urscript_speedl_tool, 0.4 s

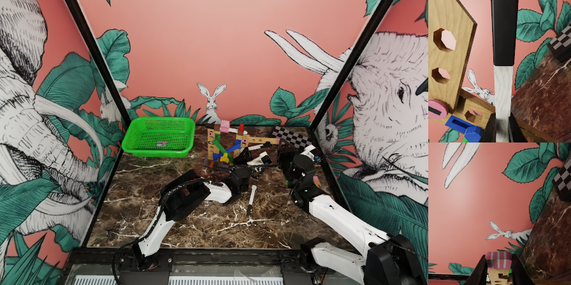R 282 596 496, 0 6 100, 21 98 -6, 26. L 157 692 531, 23 -1 97, 57 81 -12, 13. Camera 879, 1 77 64, 100 -1 0

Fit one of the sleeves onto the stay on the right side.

speedl(in_tool([-0.001, 0.005, 0.000, -0.02, 0.00, 0.05]), a=5) # right
rq_move(255) # right
speedl(in_tool([0.003, 0.003, -0.004, 0.00, 0.00, 0.06]), a=5) # left
rq_move(255) # left
